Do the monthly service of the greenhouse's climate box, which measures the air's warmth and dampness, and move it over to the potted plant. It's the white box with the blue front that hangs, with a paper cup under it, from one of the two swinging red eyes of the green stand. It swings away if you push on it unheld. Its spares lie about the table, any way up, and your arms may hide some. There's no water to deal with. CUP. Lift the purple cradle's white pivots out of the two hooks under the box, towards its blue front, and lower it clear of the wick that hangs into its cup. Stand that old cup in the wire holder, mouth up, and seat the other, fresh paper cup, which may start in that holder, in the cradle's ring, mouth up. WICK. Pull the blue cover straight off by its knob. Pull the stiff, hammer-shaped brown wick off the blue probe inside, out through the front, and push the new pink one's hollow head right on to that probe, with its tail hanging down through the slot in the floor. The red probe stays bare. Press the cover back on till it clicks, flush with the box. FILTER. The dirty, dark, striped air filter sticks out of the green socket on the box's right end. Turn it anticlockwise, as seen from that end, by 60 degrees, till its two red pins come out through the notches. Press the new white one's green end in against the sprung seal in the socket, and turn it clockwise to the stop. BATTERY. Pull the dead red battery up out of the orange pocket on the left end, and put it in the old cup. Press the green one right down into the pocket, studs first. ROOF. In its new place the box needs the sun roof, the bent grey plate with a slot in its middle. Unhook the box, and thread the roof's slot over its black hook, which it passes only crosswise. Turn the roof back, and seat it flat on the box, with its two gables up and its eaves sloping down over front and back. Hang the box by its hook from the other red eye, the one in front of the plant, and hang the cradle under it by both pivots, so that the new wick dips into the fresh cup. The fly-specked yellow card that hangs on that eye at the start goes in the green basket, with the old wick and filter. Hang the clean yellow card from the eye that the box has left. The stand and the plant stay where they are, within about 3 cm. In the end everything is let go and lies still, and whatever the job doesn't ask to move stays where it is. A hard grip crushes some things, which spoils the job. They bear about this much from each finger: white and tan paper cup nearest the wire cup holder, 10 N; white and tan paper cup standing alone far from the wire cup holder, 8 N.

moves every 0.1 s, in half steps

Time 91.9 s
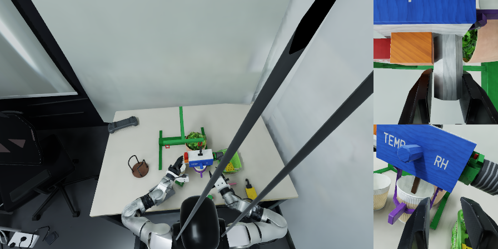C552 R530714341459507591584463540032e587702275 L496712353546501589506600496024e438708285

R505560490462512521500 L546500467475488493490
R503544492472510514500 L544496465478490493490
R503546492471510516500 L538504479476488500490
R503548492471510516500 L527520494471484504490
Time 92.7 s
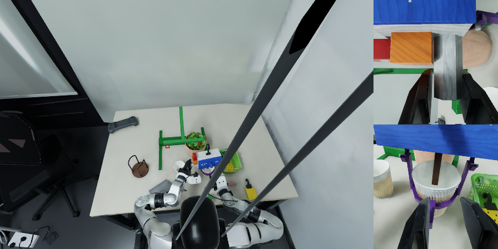C552 R532727340468526591593489536032e586708275 L507715350536525590510595470024e448711295

R499520493487502506500 L496506522490492498490
R496518493488502508500 L495502521493492498490
R496516493490502507500 L499498520494494500490
R496516493490502507500 L498498518494494500490
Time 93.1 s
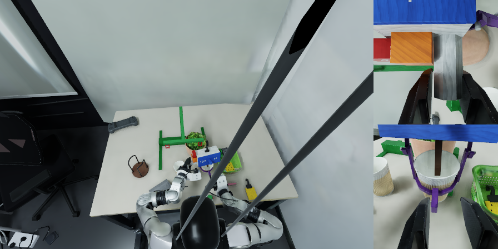C552 R533730340469530590594494534032e586708275 L506717354532530590512593465024e450710297

R498516491490500507500 L498498518494494500490
R496512493493500504500 L499498511
R496508493 L498494507
R495504494 L500494503
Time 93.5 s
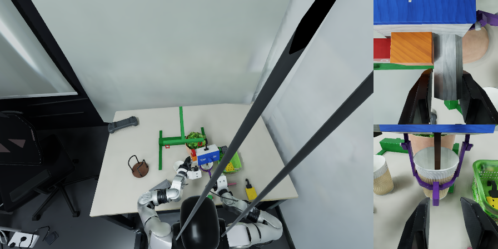C552 R533731340469532590594497533032e585709275 L506717356530533590512592462024e451710298

R495504494 L503492503
R495504494 L503492503
R495504494 L501492501
R495504494 L503494500
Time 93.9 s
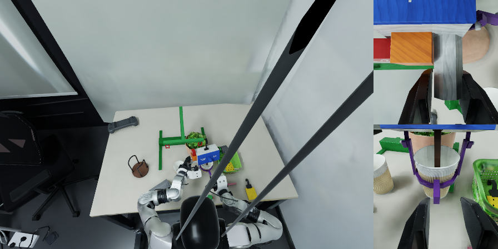C552 R533731340469533589594497533032e585709275 L506717356530532590513592463024e451710298

R496502496 L501494501
R497500497 L500496500
hold
hold
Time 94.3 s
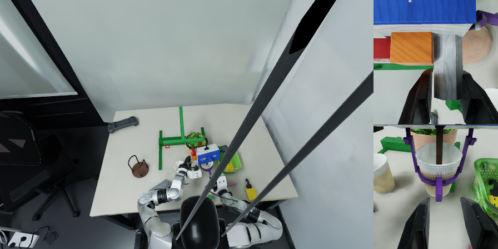C552 R532731339469533589594497534032e585709275 L506716356530532590513592463024e451710298

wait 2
R492506510499500501500
R488510516
R488516522497500503500
R495516518
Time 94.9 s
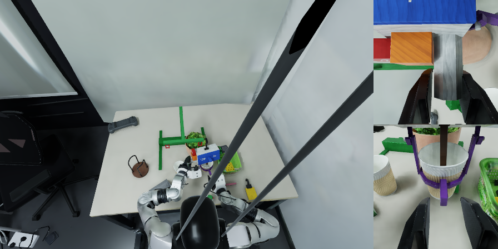C552 R530733342468533589594499534032e584711277 L506716356530532590513592463024e451710298

R496512517
R496508517
R495506518
R495506518
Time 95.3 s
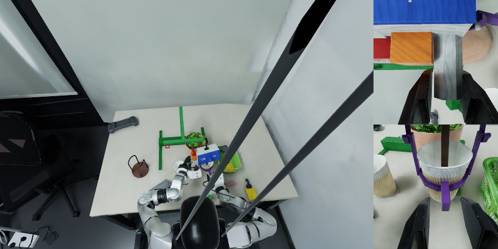C552 R529734344468533588594500534032e582713278 L506716356530532590513592463024e451710298

R496508517
R498504513
R502502509
R501498504501500499468
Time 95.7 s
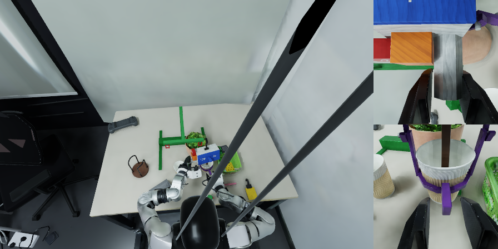C552 R528735345468534588594500534025e581714279 L506716356530532590513592463024e451710298

R501498504501500499468
R501498504501500499482
R501498504500500500492
R501498504500500500492
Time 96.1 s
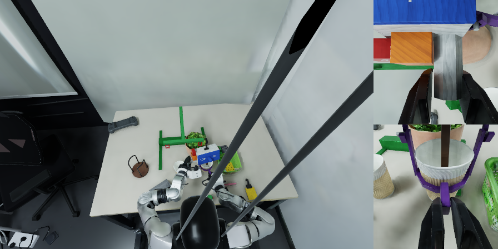C552 R529735346468534588594499535009e581714279 L506716356530532590513592463024e451710298

R500498503500500500492
hold
hold
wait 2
R500494503
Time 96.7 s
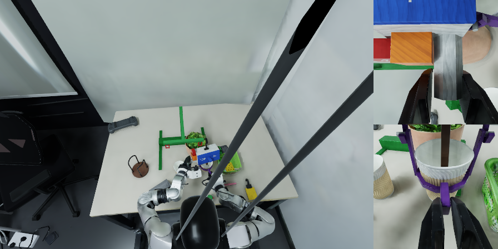C552 R529735346468534588594499535009e581714280 L506716356530532590513592463024e451710298

R500488506
R498490504
R498488504
R498486504
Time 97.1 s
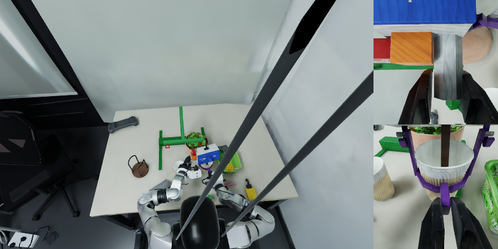C552 R528734347468534588594500535009e581713281 L506716356530532590513592463024e451710298

R497486503
R499490501
R500494500
R502492496
